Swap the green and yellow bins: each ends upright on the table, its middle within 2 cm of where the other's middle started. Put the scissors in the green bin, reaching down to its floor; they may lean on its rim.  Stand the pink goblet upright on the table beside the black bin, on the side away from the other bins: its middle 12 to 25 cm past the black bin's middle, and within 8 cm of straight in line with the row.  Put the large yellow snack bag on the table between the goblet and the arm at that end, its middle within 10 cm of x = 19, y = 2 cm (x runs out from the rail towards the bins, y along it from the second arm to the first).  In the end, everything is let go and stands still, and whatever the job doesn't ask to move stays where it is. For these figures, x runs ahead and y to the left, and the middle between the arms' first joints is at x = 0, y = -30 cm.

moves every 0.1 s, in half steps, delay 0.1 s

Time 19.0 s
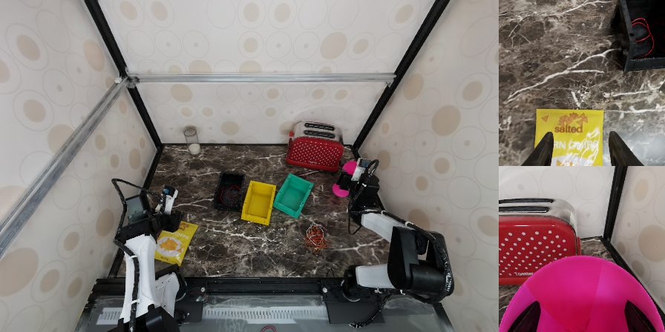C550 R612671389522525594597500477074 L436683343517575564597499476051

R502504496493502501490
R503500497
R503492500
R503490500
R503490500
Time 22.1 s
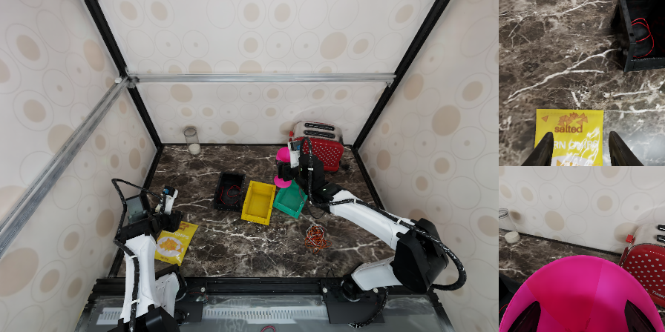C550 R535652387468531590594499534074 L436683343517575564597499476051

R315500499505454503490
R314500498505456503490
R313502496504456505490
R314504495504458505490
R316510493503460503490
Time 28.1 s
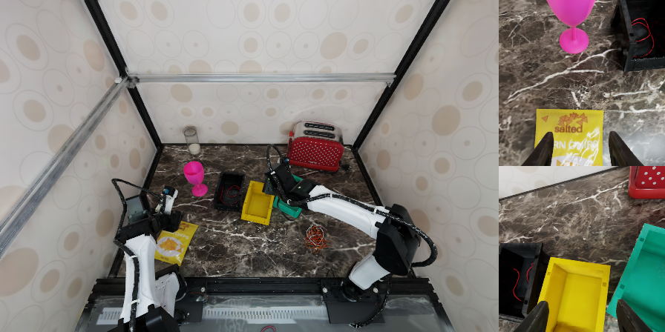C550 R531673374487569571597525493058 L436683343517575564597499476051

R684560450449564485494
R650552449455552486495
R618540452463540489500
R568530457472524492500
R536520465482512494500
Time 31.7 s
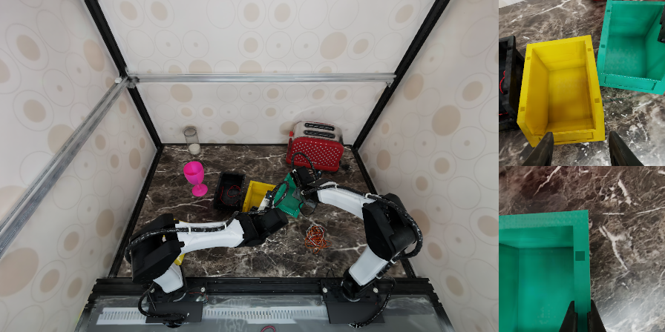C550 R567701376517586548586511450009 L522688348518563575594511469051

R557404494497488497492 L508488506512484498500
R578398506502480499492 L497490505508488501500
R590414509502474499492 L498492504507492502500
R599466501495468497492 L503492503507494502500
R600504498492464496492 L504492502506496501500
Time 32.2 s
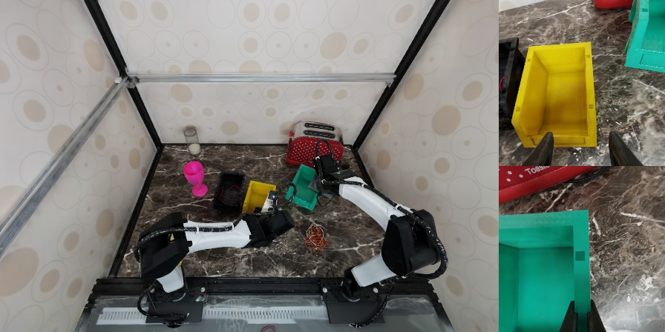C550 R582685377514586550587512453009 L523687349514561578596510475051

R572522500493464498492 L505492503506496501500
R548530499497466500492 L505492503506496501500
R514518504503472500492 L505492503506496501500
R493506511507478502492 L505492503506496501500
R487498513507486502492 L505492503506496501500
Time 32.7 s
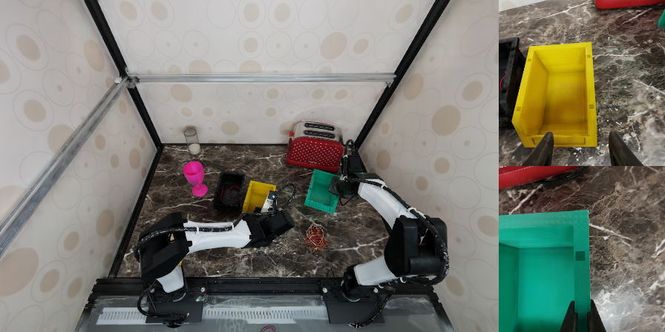C550 R598688375510589545592508463009 L523687349514561578596510475051

R489494512507490502492 L505492503507498502500
R492496509507494502492 L504494502506498501500
R492496509507494502492 L503496500
R494496508507496502492
R494496508507496502492
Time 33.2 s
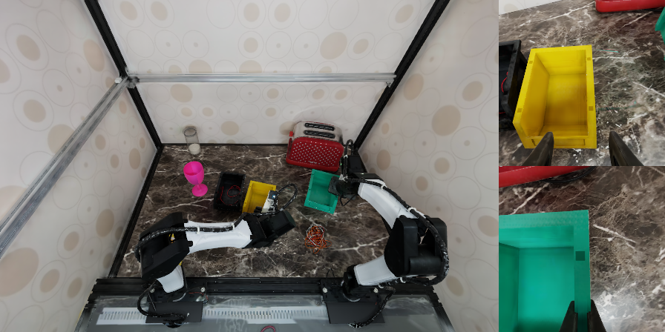C550 R597688376509588546594509466009 L523687349513560579597510476051

R494496508507496502492
R494496508507496502492
R494496508506496501492
R494498505504496502492
R495500504
R496502501
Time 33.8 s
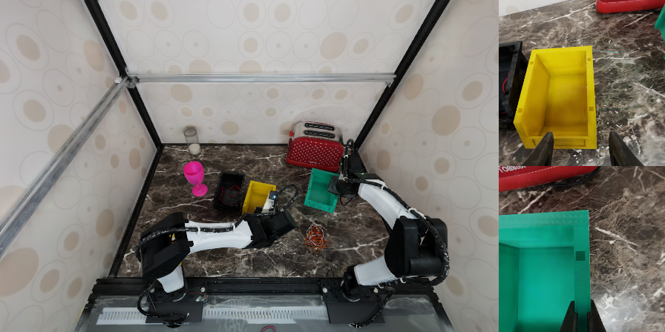C550 R597688376508587548594510467009 L524686349513559580597511477051

hold
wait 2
L509512524
L517524549
L524542573
L525554593498500501500
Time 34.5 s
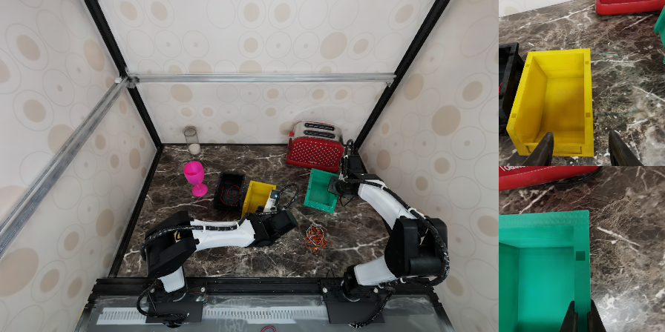C550 R596688376507587548594510468009 L525689352512558580597511478051

L528562581
L529564564499508498500
L523558541499510496500
L520550533499508496500
L515530521499508496460
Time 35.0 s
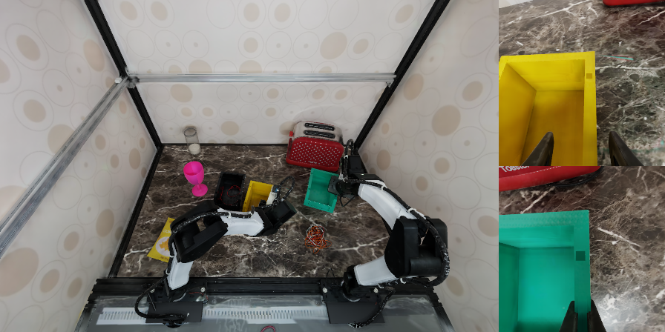C550 R596688377507587548594510468009 L528702366509559580597512480051

L509516514499506496460
L506504508497506497470
L502502506499504498489
L498504504497504500492
L498504504497504500492
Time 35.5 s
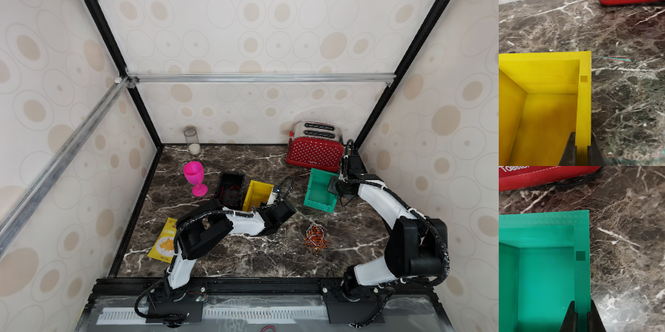C550 R596688377507587548594510468009 L530704367511558580597511479009

L498504504497504500492
L504478502
L510454500
L509412485
L506376469
L486350445
L470340426502504496492
R472500497500498500492 L423376416503506500492
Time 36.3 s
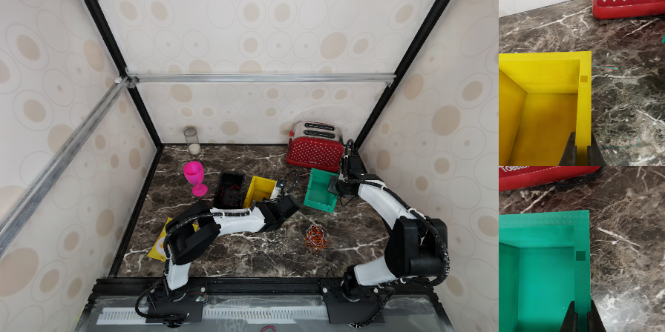C550 R596688377507587548594510468009 L532689363513560579597510476009

R441502494500494500492 L383412418501506504492
R393504490501490502492 L348462426501508507492
R365504487500492503492 L338492432500510510492
R354504486500494503492 L341508436499514508492
R355504487500498503492 L348508441499518506492
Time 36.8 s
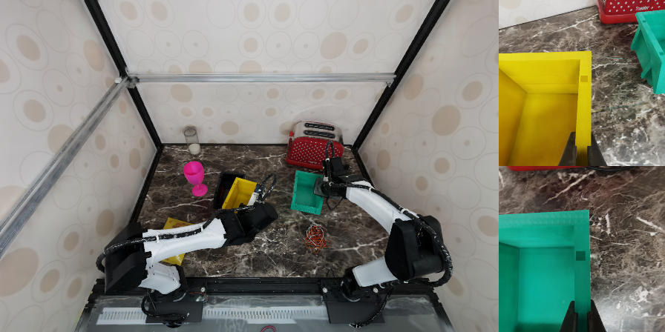C550 R577688374500587549597512480009 L509675347519559579595508471009

R357506493500500503492 L365506446501520504492
R357504496500502503492 L377510445499520506492
R367502498501504502492 L409514456498520507492
R375502499500504500492 L433520462495518509492
R409502502499506498492 L464524475493516511492
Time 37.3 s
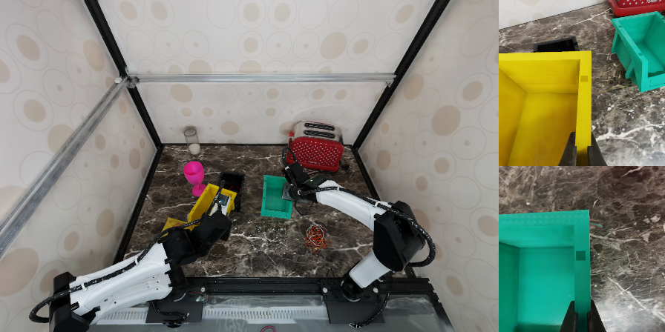C550 R544689371491587549598515491009 L483674338525556579594507465009

R436504504500508497492 L485524481495512509492
R474506503499510496492 L495520488496510508492
R497506505501510494492 L499514493498508504492
R505504506499510493492 L501510494498506504492
R506504508501508494492 L501510494500506503492
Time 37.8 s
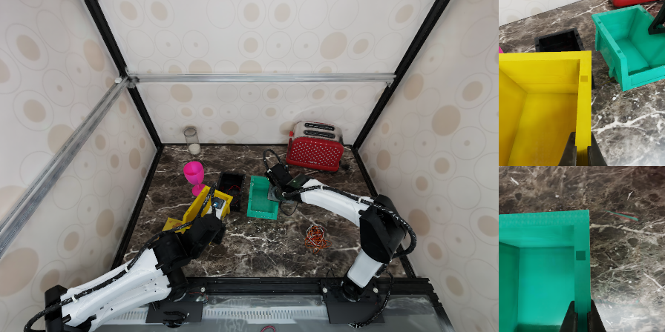C550 R532689370490587549598517491009 L479676336526558577592509461009

R505504509501506494492 L499508496
R504504507501506494492 L499508496
R504504507501506494492 L499508496
R504504507501506494492 L499508496
R504504507501506494492 L500508497
R504504507501506494492 L500508497
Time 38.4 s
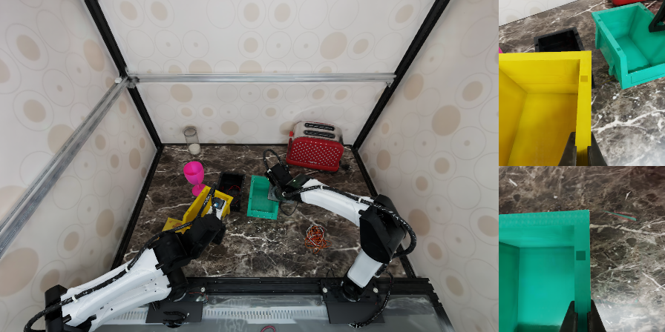C550 R533689370491587549598516490009 L479676336526559577591510461009

R502504506501504494492 L499508496
R502502506 L500508497
R501502504 L500508497
R501502504 L499508496
R501502504 L499508496
R501502504 L500508497
R501502504 L500508497
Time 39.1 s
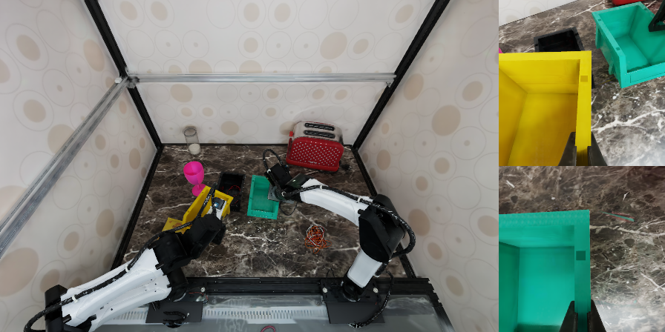C550 R533689370492587549598515489009 L479676336526559577591510461009

R501502504 L500508497
L499508496
L499508496
L500504497
hold
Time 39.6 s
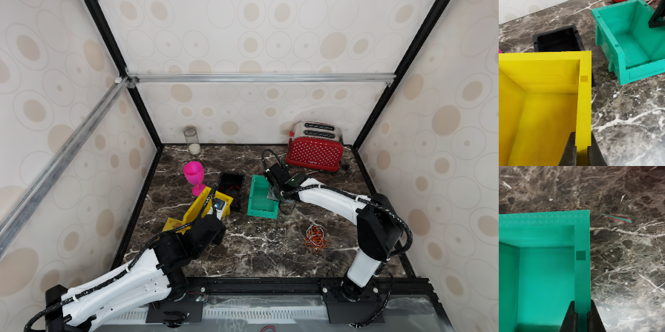C550 R533690371494587549598514488009 L479677335526559576591511460009

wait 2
R489520499
R480540498499498498492
R475558498
R473568499
R484560500
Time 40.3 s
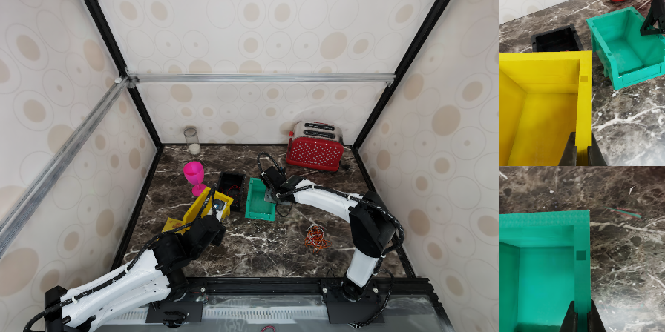C550 R530695370495588548599512489009 L479677335527559576591511459009

R493552501
R498532501
R500516503
R503514500500500500532
R506516498499500498532
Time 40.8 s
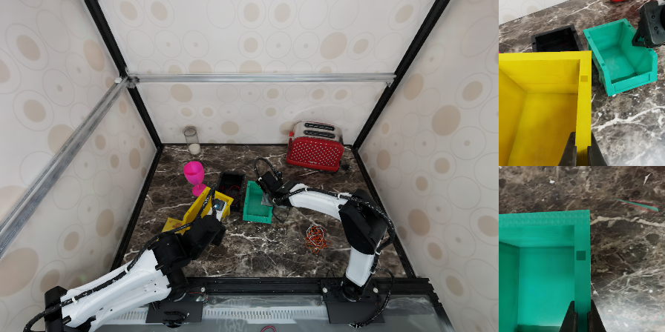C550 R528701371494587549599513489013 L479677335528559576591511459009

R506516495499500498523
R508516494
R508518494
R509518492
R509488492
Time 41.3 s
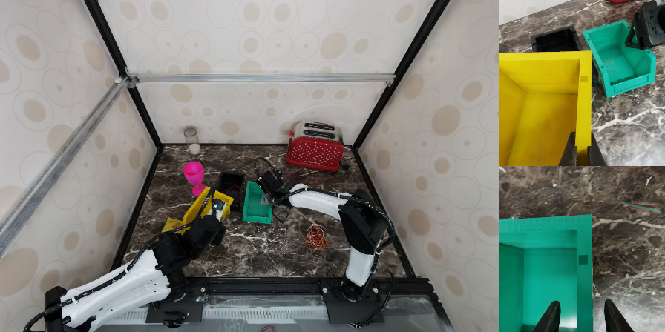C550 R527700371493586550598514489039 L479677335528559576591510459009

R509458492
R510412487497496497500
R508374481499492496500
R510382446499474493500
R510410411500456490500
R514464382497440484500
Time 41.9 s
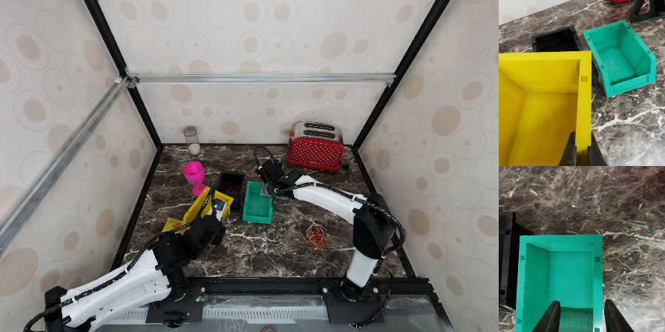C550 R525682370489585552598516494039 L479677335528559576591510459009

R511504372495430481500
R505526371493426479500
R498526375496422483500
R491520375500422487500
R491516375501422492500
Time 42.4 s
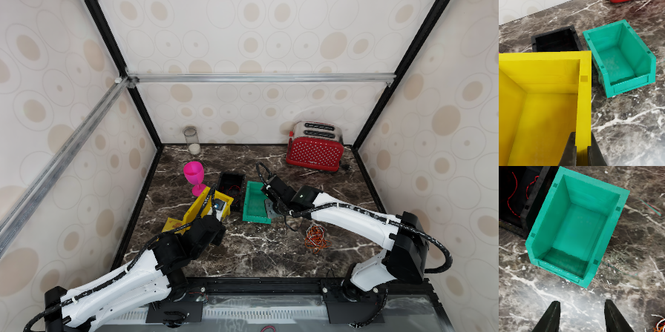C550 R525679347477586545594507534039 L479677335528559576591510459009

R487516371502422493500
R486520369502422493500
R486526364502422493500
R488530360501422492500
R490534356501424492500
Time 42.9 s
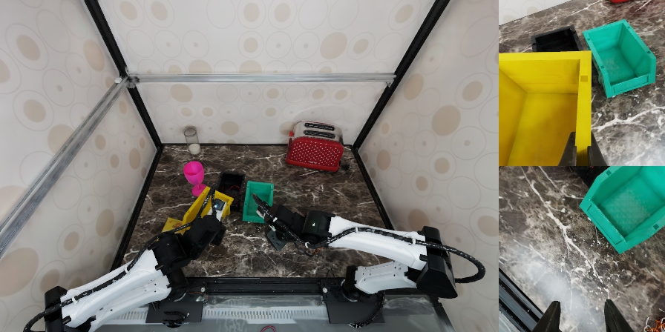C550 R522681321463587532567501574039 L479677335528559576591510459009

R491534354501426492500
R493538350501426492500 L526498507499498498492
R492540349502428493500 L555494514
R492542346502430493500 L601488528500494500492
R492544346502430493500 L637472537502492496492
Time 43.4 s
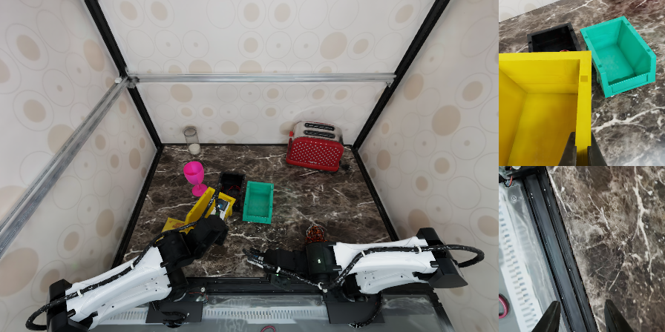C550 R519686291456589514524496597039 L483679336526562574590512458009

R492548349502432490500 L656456551508488488492
R493552350501432489500 L658452557510484484492
R492552359501432492506 L655456559510482484492
R486546364499434496506 L655468559508484488492
R487540396496444498514 L651482557507484489492
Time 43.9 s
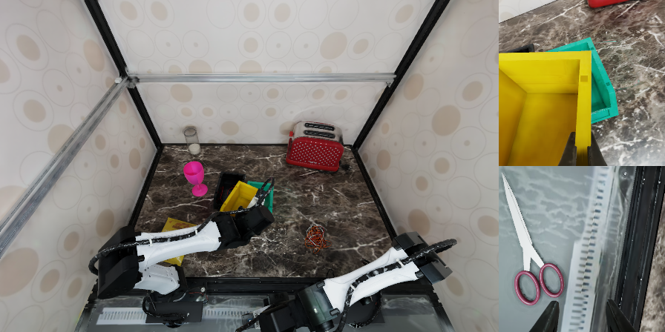C550 R518696260460592498479492597043 L514678345523563574591513461009

R489538424496454498512 L645490557505486493492
R494524458496470501506 L644500558505486496492
R498512476496480501500 L641508558504488499492
R502504483494486502500 L634520558503488503492
R504504489494490499500 L627530556499488506492
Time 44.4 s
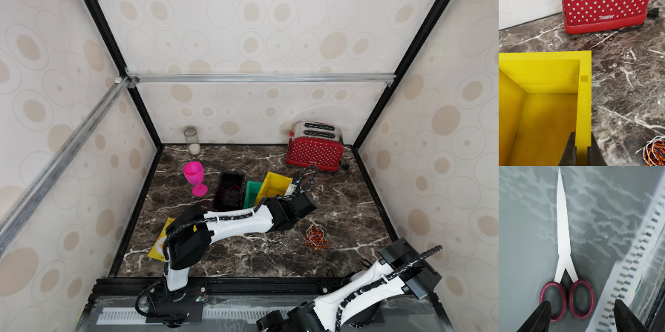C550 R516701250462592491459492591056 L547678358522560577594508467009

R508506491496492498500 L611536553499488508492
R509506492495492497500 L596542551498488510492
R509506492495492497500 L565542538497490513492
R509506492496494498500 L542540525497492513492
R509506492496494498500 L506532511497492515492
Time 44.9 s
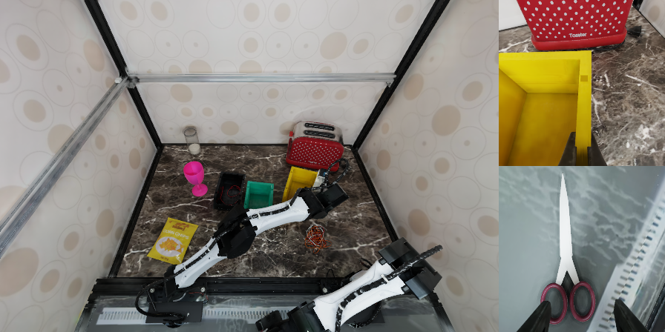C550 R516701249462592490458492591056 L573683370522559577595504470009

R509506495497494497500 L488522502497494515492
R509506495497494497500 L480516498499494514492
R511508494497494497500 L482514500499494511492
R511506494497494497500 L486510501502494509492
R509506495497494497500 L488508502501494507492
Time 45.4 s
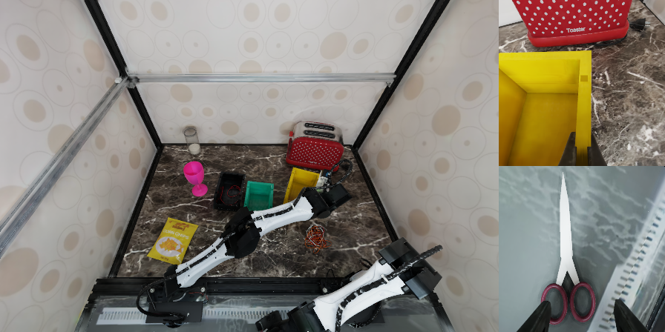C550 R515701249461592490458492590056 L574685370519562576595507470009

R509506495497494497500 L488510502502494506492
R509506495497494497500 L488510502502494506492
R509506495497494497500 L488512502501494507492
R509508495497494497500 L488512502501494507492
R509508495497494497500 L488512502501494507492
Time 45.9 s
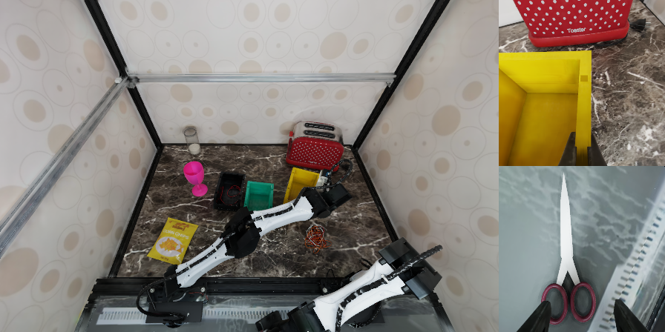C550 R516701249461592490458492590056 L574685370519562576595507471009

R509508495497494497500 L491512502502496506492
R509506495497496497500 L491512502502496506492
R509506495497496497500 L491514502501496507492
R509506495497496497500 L493514501501496507492
R495522481497496497500 L488538510501496507492
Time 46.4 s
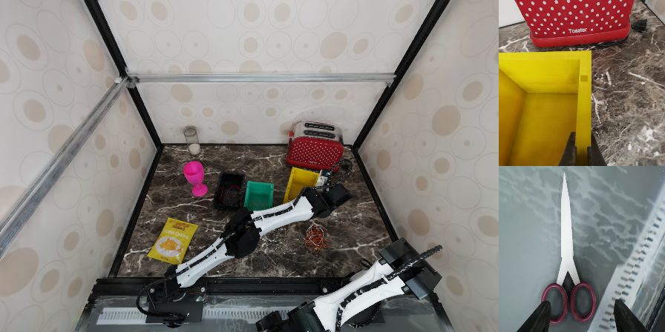C550 R516701249461592490458492590056 L574684371518562577595508471009

R480538467497494497500 L484564518501496507492
R478550464497494497500 L478594526499498506492
R477550469494496499500 L475600533
R483536480493498504500 L487570529
R487530487494500505500 L502534522505502491492
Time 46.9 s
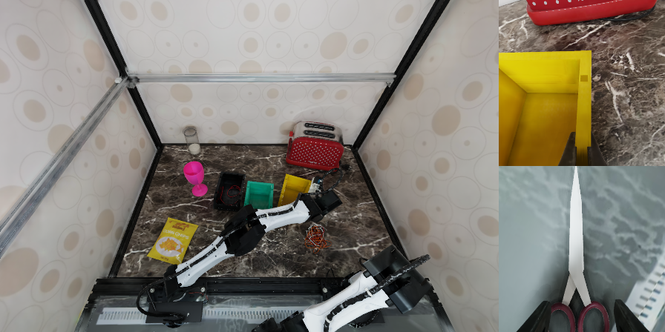C550 R513709245464593490455493589056 L569702374512564576596513474009

R498532494 L515508509505504491492
R506538498 L510506500502504496492
R515540503 L506504495498504501532
R518538503 L503504495498504501532
R517528504 L502506493497504503523
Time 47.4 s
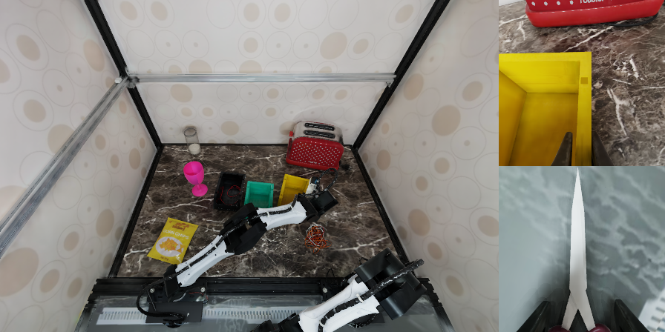C550 R511713244462592488455493589056 L570704377515561578596509475028

R513520503 L502506493
R510514502 L499506493498504504500
R511516501 L499506493498504504500
R513516503 L499508493498504504500
R514516504 L498508491497504505500
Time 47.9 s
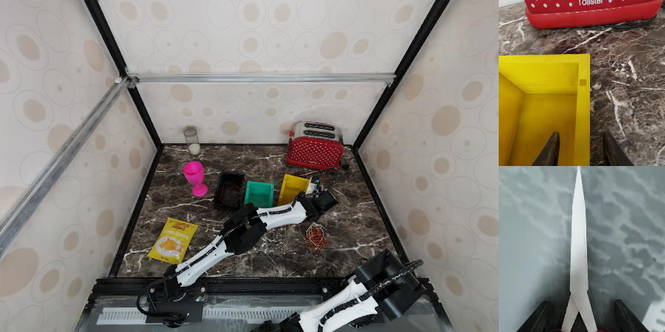C550 R512714244461591488455493589056 L570704377515561578596509475040

R514516504 L498508491497504505500
R515516503499500493500 L498510491497504505500
R514516504499500493500 L498510491497504505500
R514516504 L498510491497504505500
R514516504 L498510491497504505500
R514516504 L498510491497504505500
R514516504 L498510491495504504500
R514514504 L498510491
R514514504 L498506494
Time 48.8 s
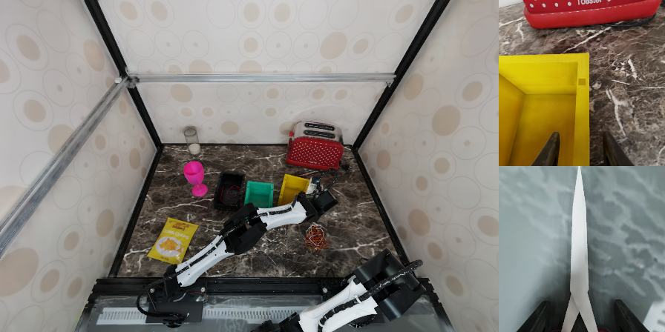C550 R512715244461591488455493589056 L570704377515561578596510474040

R514514504 L498502494
R514514504 L499502496
R514514504 L499500496
R514514504 L499498496
R514514504 L499498496
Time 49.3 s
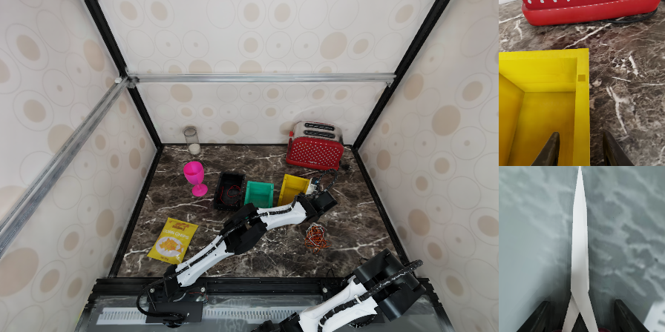C550 R512715244461591487455493589056 L570705376515562577596510473040

R512512505 L499498496
R512512505 L500498497
R511512507 L500496497
R511512507 L500496497
R511512507 L500496497
R512512505 L500496497
R512512505 L500496497
R512512505 L500496497
R511512507 L500496497
R512512508 L500496497
R512512508502500496466 L499464498
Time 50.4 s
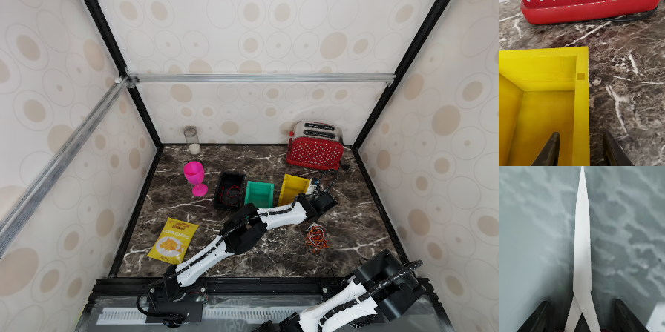C550 R512715243461591486455494589056 L570705376515562577596510473040

R514514507502500496466 L499434498
R510512510505500496483 L494386502
R509512511506502498494 L491344505503500495500
R510512512506502498494 L448348512501500494500
R510512512506502498494 L403374520
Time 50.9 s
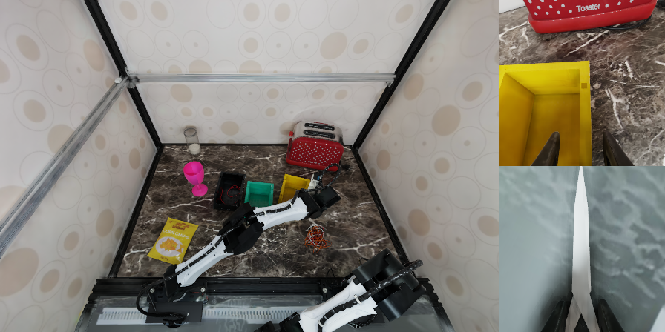C550 R512715243462591484454496589029 L569694375515563576595511472040

R509486514505502496504 L355426526496498501500
R507462512505502496500 L341464530494500499500
R507424512505502496500 L346486523495502497500
R501386507 L357486514495506494500
R492358519503512503500 L366476504497508490500
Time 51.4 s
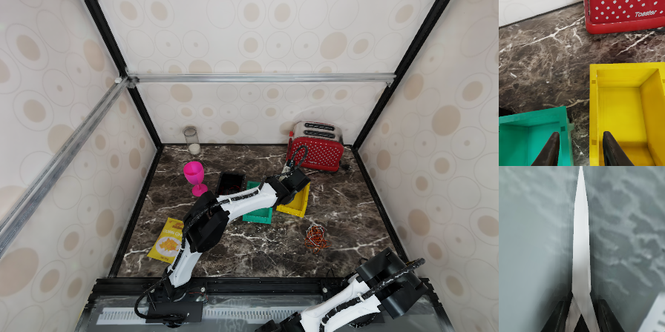C550 R514712244466593486454496589029 L536684378510569572596513474040

R488346533501522507500 L369466499500508487500
R499374565501538504500 L369466489500506487500
R509404596504550502500 L367470483498506488500
R512440596504550499500 L368478471497506490500
R509454580504544502500 L366482463496506493500
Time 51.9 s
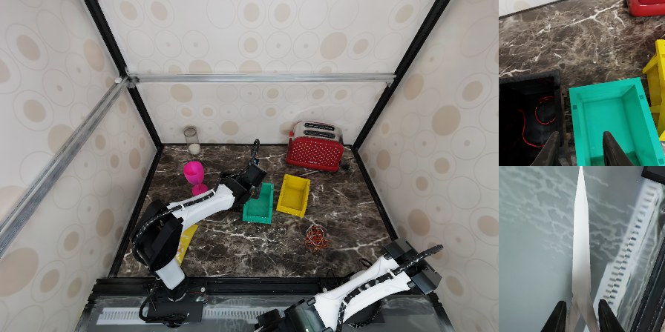C550 R513692252463593492470496595029 L503680375512572568596509474040

R501462546502528506500 L370486452495508494500
R495462522502516509500 L371488443495508494500
R492464512500508510500 L372494429491506495500
R489464509500506510500 L375500417489506496500
R487464506500504513500 L389502410486506496500
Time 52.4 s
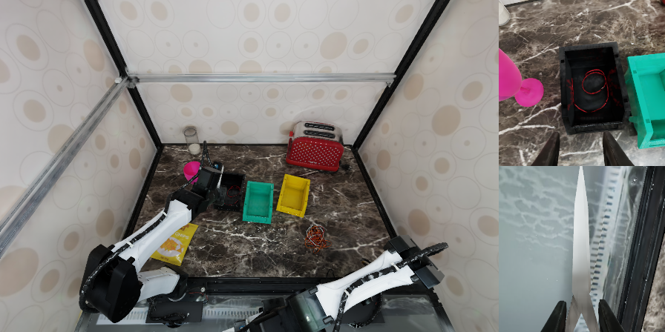C550 R516691259466594498483496598029 L471676365512573568597504478040

R485464507500504513500 L403508407485508497500
R484462506500504513500 L432512421485510497500
R484462506500504513500 L455516433485510497500
R484464506500504513500 L488518458487512497500
R484464506500504513500 L504518476490512498500
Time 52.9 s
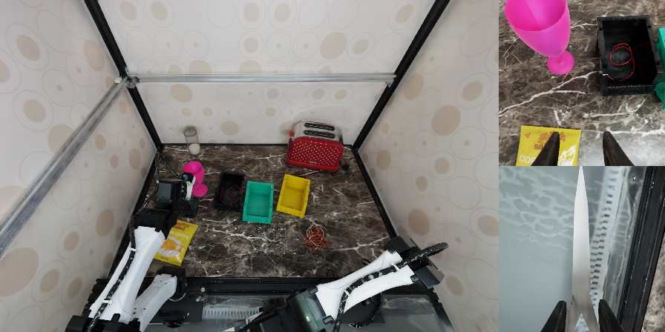C550 R516691259467594498483496598029 L451674350511575565598502481040

R484462506500504513500 L511514491493510498500
R484462506500504513500 L507510496495506497500
R484462506500502513500 L506506501
R484462506500502513500 L504506502
R484462506500502513500 L504504502
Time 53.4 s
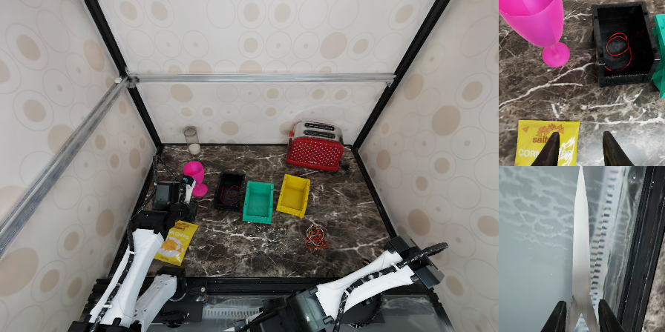C550 R516691259467594498483496599029 L452676348514577562597501477040

R484462506500502513500 L504504505
R484462506500502513500 L504504505
R484466506500502513500 L504504505
R488474505500502510500 L504504505
R494488502 L504504505
